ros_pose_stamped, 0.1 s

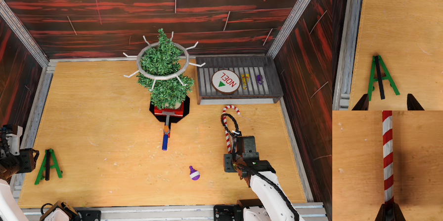R 205 -297 39, 37 1 -93, -1 -100 -1, 10. L 199 413 207, 57 5 -82, 7 -100 0, 42. Camera -20 -46 924, 46 0 -89, -2 -100 -2
right_pose: {position: {x: 0.2053, y: -0.2971, z: 0.0389}, orientation: {x: -0.982, y: 0.007, z: -0.189, w: 0.005}}
right_gripper: {position: 0.0101}
left_pose: {position: {x: 0.1991, y: 0.4133, z: 0.2068}, orientation: {x: -0.954, y: -0.035, z: -0.299, w: 0.013}}
left_gripper: {position: 0.0418}

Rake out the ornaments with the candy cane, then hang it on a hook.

right_pose: {position: {x: 0.2082, y: -0.2969, z: 0.0417}, orientation: {x: -0.981, y: 0.004, z: -0.196, w: 0.004}}
right_gripper: {position: 0.0000}
left_pose: {position: {x: 0.1991, y: 0.4133, z: 0.2070}, orientation: {x: -0.954, y: -0.035, z: -0.299, w: 0.013}}
left_gripper: {position: 0.0411}
